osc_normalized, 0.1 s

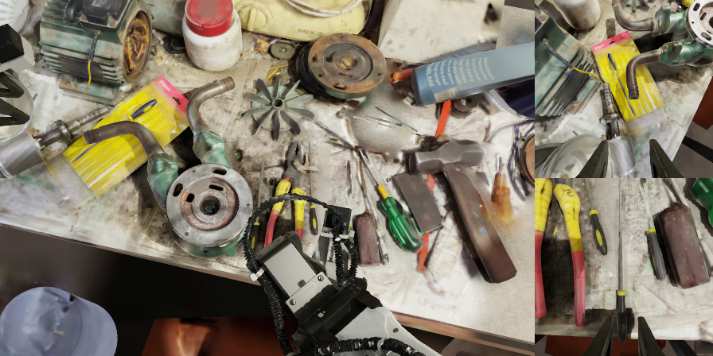R 250 -81 25, 47 0 -88, 3 -100 2, 23. L 349 355 165, 30 -50 -81, -85 -53 1, 37. Camera 72 -44 806, 37 9 -93, 23 -97 0

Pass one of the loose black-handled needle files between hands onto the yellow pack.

[0.002, -0.001, -0.011, 0.000, 0.000, 0.000, 0.53, 0.000, 0.000, 0.000, 0.000, 0.000, 0.000, 0.23]
